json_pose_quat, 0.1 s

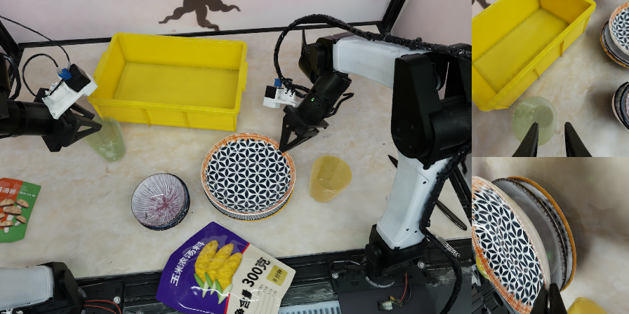R 270 -155 83, -32 53 -79, 39 -68 -62, 4. L 313 241 174, 41 -58 -71, -86 -51 -8, 25. Camera -117 -1 715, 50 -6 -86, -11 -99 0
{"right": {"position": [0.270, -0.155, 0.083], "rotation": [0.313, -0.913, -0.245, 0.089], "gripper": 0.004}, "left": {"position": [0.313, 0.241, 0.174], "rotation": [0.156, 0.795, -0.469, 0.351], "gripper": 0.025}}

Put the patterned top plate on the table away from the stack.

{"right": {"position": [0.270, -0.160, 0.103], "rotation": [0.313, -0.916, -0.237, 0.085], "gripper": 0.000}, "left": {"position": [0.302, 0.229, 0.174], "rotation": [0.145, 0.784, -0.496, 0.345], "gripper": 0.026}}
